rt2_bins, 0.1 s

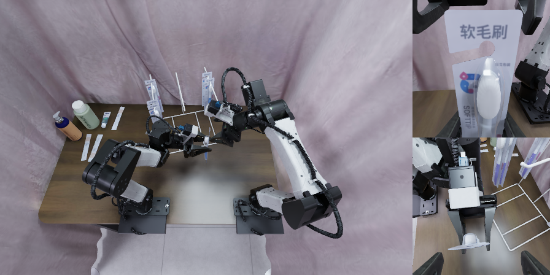R 199 -46 293, 14 73 -66, 98 -18 1, 79. L 191 -26 201, -9 -100 0, -100 9 -1, 41. Camera -183 -11 907, 50 -1 -87, 0 -100 1

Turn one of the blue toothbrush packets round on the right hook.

0 129 122 133 131 127 120 38 128 128 128 128 128 128 155
